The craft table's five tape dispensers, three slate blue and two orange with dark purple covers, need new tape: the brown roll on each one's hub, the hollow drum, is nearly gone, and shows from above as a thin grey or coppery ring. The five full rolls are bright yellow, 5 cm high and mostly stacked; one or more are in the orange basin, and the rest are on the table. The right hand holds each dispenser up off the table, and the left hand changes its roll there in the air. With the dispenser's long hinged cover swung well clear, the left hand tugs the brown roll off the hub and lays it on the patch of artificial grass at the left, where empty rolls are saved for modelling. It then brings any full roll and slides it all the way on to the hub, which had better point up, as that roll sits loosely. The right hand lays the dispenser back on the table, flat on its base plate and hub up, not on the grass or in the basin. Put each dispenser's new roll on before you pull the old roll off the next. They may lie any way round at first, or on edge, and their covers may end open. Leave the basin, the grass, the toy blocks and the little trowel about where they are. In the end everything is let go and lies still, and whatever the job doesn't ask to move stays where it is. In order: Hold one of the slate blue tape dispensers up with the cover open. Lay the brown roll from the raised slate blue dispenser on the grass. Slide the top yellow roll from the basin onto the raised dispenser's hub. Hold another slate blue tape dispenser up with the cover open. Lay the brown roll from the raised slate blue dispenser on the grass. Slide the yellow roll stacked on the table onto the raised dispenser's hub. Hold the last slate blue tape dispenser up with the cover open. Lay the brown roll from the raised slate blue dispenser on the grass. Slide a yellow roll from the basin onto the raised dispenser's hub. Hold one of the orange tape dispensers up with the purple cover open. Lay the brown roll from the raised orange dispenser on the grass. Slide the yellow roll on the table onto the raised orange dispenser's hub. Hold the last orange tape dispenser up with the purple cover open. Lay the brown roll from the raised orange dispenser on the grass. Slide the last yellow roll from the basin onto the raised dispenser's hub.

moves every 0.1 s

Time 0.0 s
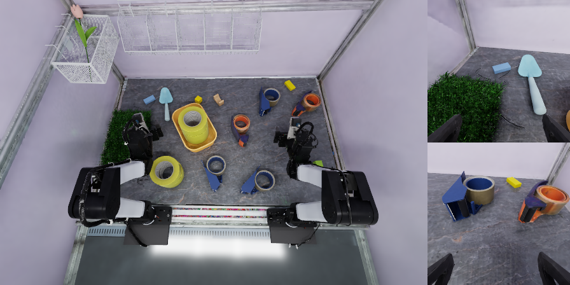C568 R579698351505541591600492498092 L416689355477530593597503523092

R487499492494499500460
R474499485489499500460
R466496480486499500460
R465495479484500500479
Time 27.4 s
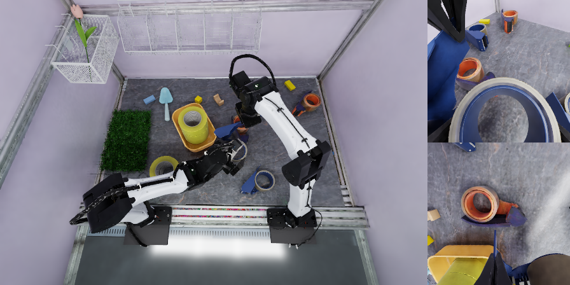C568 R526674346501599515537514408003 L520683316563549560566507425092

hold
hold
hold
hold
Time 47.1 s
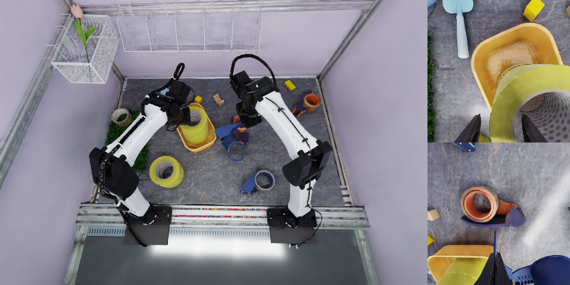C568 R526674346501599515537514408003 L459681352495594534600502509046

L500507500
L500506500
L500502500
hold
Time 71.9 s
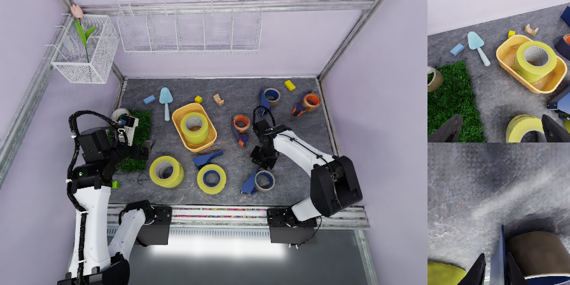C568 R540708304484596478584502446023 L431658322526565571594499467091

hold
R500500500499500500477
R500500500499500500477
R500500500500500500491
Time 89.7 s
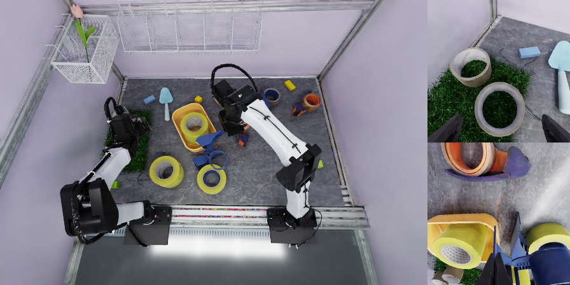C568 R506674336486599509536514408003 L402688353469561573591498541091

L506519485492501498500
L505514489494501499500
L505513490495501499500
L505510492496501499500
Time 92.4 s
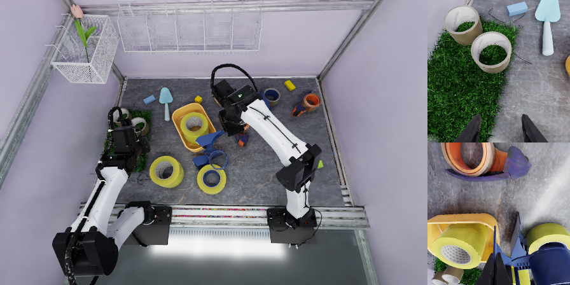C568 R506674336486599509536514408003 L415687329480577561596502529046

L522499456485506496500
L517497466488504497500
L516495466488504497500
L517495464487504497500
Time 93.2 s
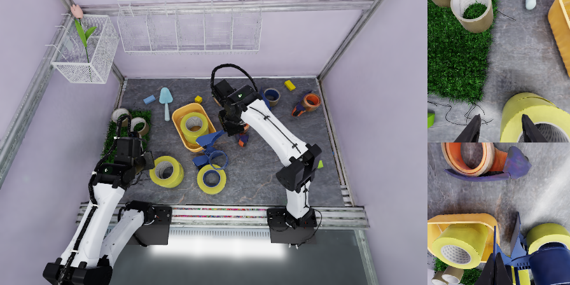C568 R506674336486599509536514408003 L425684309490588547598501518046

L511496474490502498500
L509495478492501498500
L506495482493501499500
L505495484494501499500
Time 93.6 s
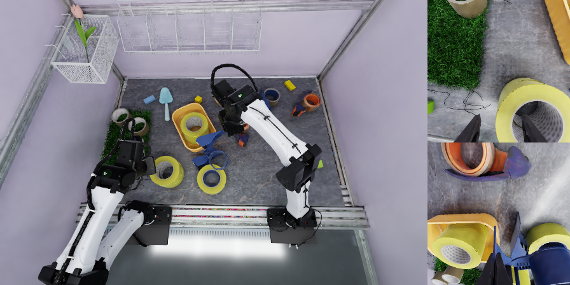C568 R506674336486599509536514408003 L428683303493591542599501516046

L505495487495501499500
L505495488495500499500
L504495489496500499500
L504495489496500499500
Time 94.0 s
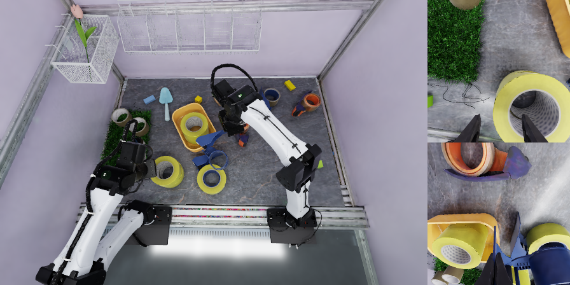C568 R506674336486599509536514408003 L430683300494592539599501514046

L503495491497500499500
L502495494
L501496496
L500496497
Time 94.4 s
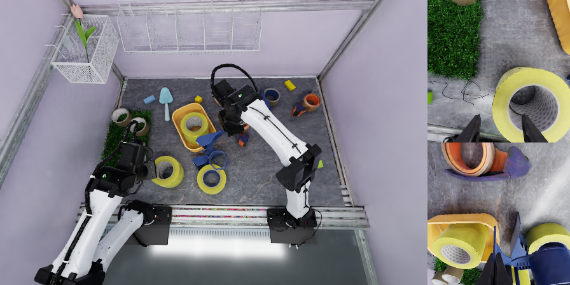C568 R506674336486599509536514408003 L430682298494592538599500514046

L500496498
L500496498
L500497499
hold
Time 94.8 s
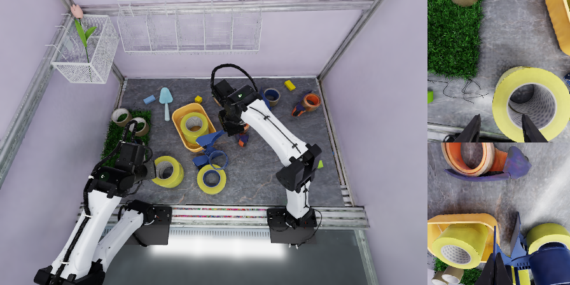C568 R506674336486599509536514408003 L430681298495592538599500514046

hold
hold
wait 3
L499512500
L499521500
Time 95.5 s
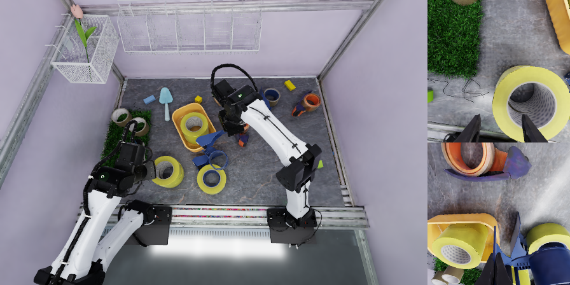C568 R506674336486599509536514408003 L430682298495593537599500514046

L498529499
L498525499
L499520501
L500517503
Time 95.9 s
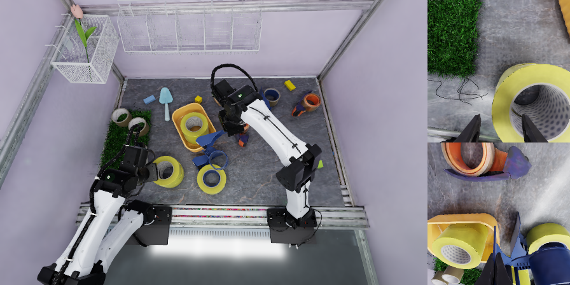C568 R506674336486599509536514408003 L430688297495593536599500514046

L499519502
L499518501
L499516501
L499515501
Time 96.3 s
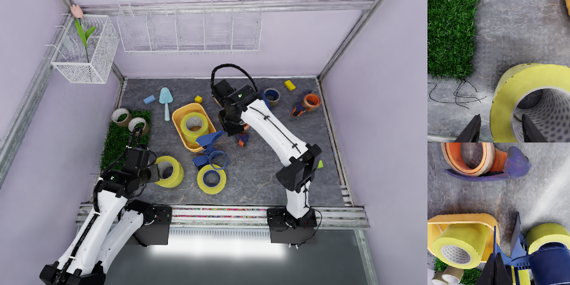C568 R506674336486599509536514408003 L430692297495593536599500514046

L499515500
L498515500
L498513500
L498510500
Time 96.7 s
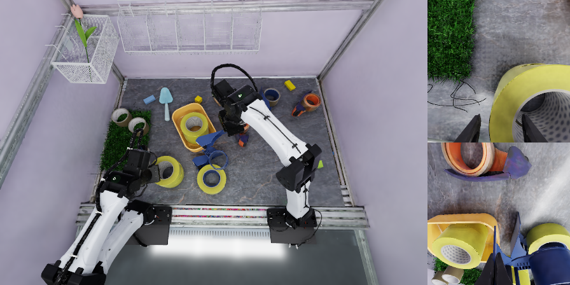C568 R506674336486599509536514408003 L430695297495593536599500514046

L499507500
L499507499
L499507499
L499507498
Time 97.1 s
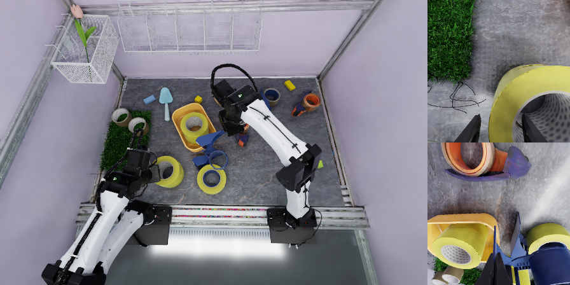C568 R506674336486599509536514408003 L430695297495593537599500514046

L499506498
L499503499
hold
hold
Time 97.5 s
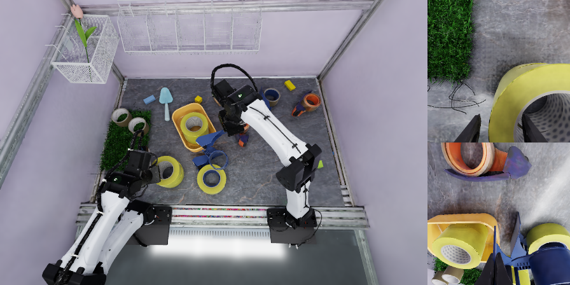C568 R506674336486599509536514408003 L430696297495593537599500514046

hold
hold
hold
L499501500499499500460
L500501500499499500460
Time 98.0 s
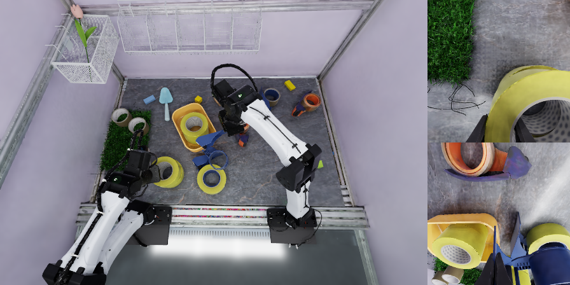C568 R506674336486599509536514408003 L430696298495592538599500514029

L499501498499500501471
L499500498499499501472
L499500498499499501472
L499501498499499501472
L500477497
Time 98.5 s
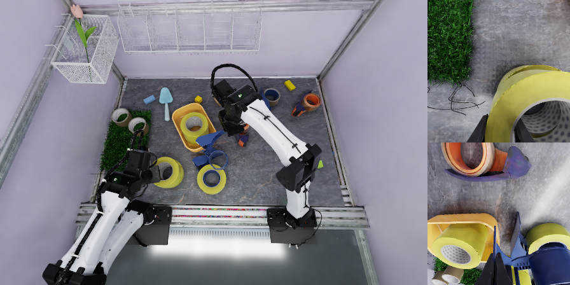C568 R506674336486599509536514408003 L430696297495593537599500514028

L502454497
L515449493502500499490
L530451496508501497490
L538465491508500496490
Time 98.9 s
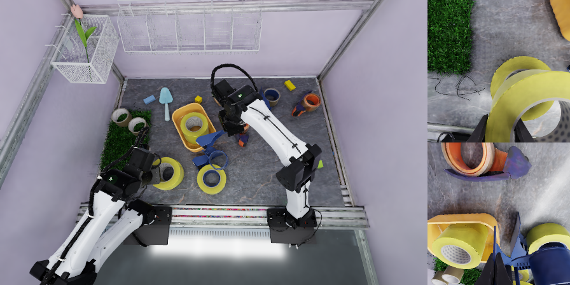C568 R506674336486599509536514408003 L435685293495593536600502508028

L524477492506495496490
L523476495507491495490
L526473497510490495490
L538471495511494494490
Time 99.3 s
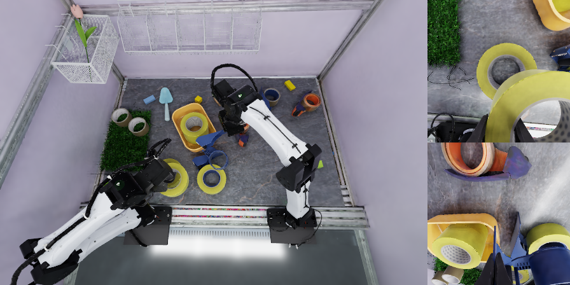C568 R506674336486599509536514408003 L444681287496593537600503505028

L530474500510492493490
L528475500510490492490
L530474499511490493490
L539471494512494492490
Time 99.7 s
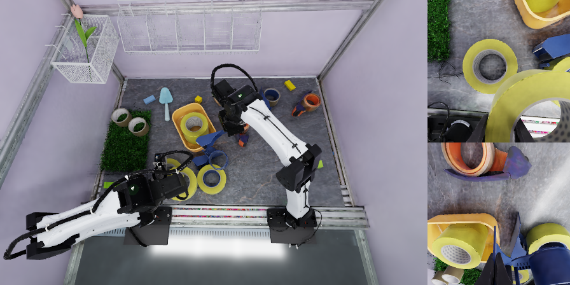C568 R506674336486599509536514408003 L453678283496591541600502505028

L532474499510493492490
L531475499510492491490
L532474498510493492490
L538472494511496493490
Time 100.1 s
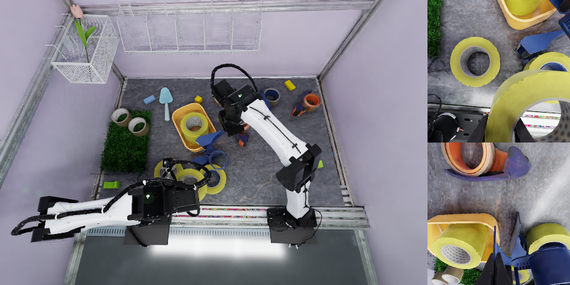C568 R506674336486599509536514408003 L463674279498590545600499506028

L533475497510496492490
L527477500509495492490
L522478501509495493490
L522479501509497494490
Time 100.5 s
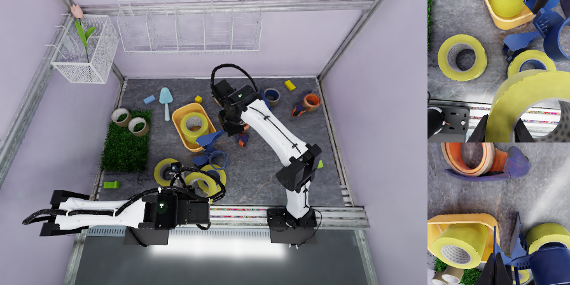C568 R506674336486599509536514408003 L471670276500588548600495508028

L521480501508498494490
L517481502508498495490
L514482504508498495490
L513483504507499496490
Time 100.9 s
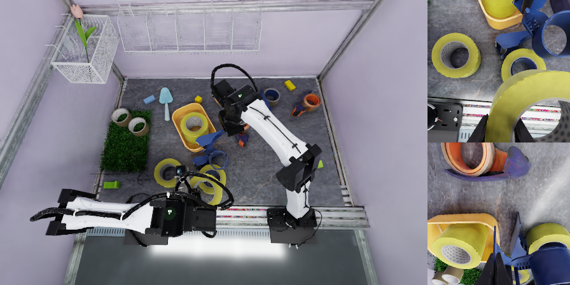C568 R506674336486599509536514408003 L476669274501587549599494508028

L512483504507499496490
L513483504507499496490
L514483503507499495490
L511484505507499496490
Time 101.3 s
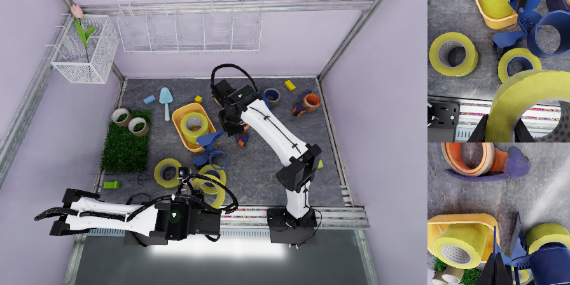C568 R506674336486599509536514408003 L478668273502587550599493509028

L508485506507499496490
L505486507507500496490
L505486507506500496490
L505486507506500496490
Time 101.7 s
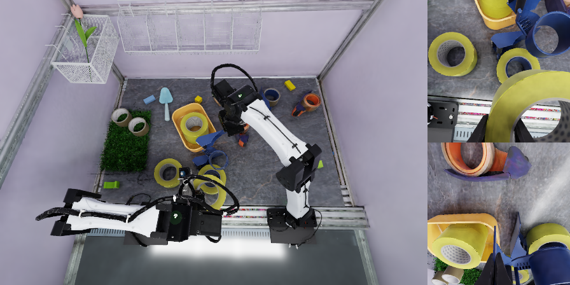C568 R506674336486599509536514408003 L479667273502586551599493509028

L505486507506500496490
L504488506506500497490
L503491505504500498490
L501496503
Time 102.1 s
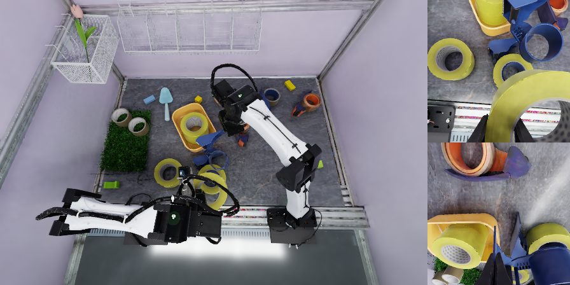C568 R506674336486599509536514408003 L480664274504584554599489508028

L500498501
hold
hold
hold
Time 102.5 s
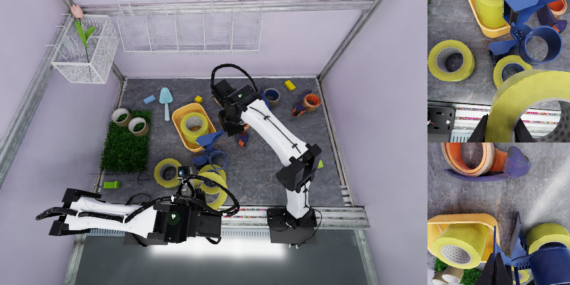C568 R506674336486599509536514408003 L480664274504583555599489508028

hold
L506500514502499503490
L512500528505498506490
L515500535507497508490
L518500540509498509490
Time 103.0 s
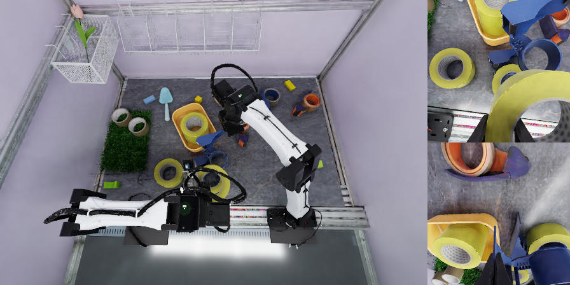C568 R506674336486599509536514408003 L483664281497581558599495513028

L519498540509500510490
L518497538509501509490
L518499540509501509490
L517502541509501510490
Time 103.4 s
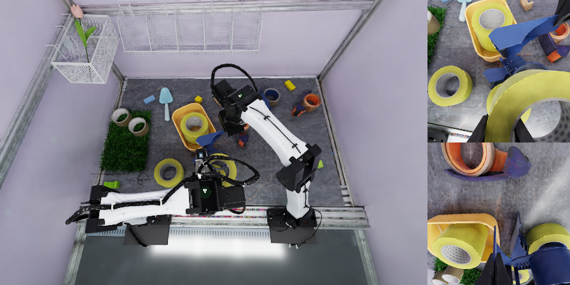C568 R506674336486599509536514408003 L488664293488576564599503514028

L513503532507501508490
L508509522506501505490
L503515514504502502490
L501513509
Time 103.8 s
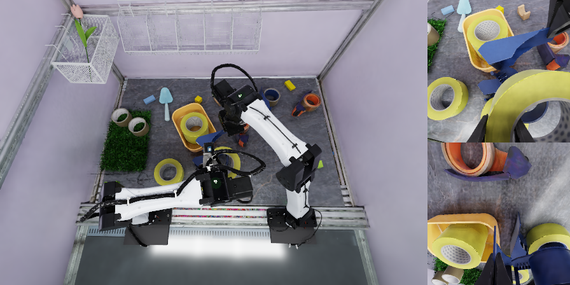C568 R506674336486599509536514408003 L492667299486572568599506514028

L498512507
L496505507
L494504509
L490504510
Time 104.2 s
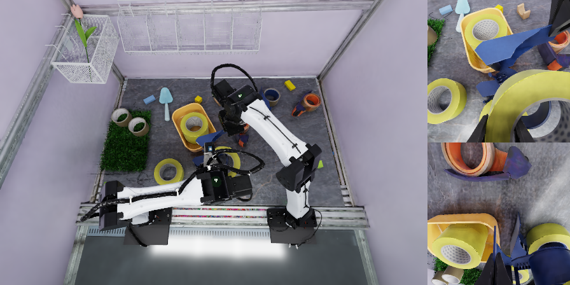C568 R506674336486599509536514408003 L492669300485572568599507514028

L488503511
L489503510499501498490
L489504509496502495490
L491508508493503491490
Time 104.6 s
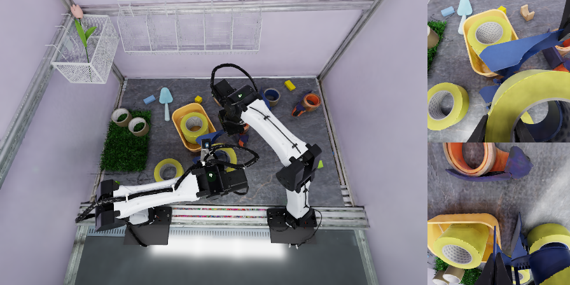C568 R506674337485598510536515408003 L488670304485572568599507514028

L495511504490504489490
L499509501492504490490
R501500498 L501509501491504490490
R502500498 L501510501490505489490
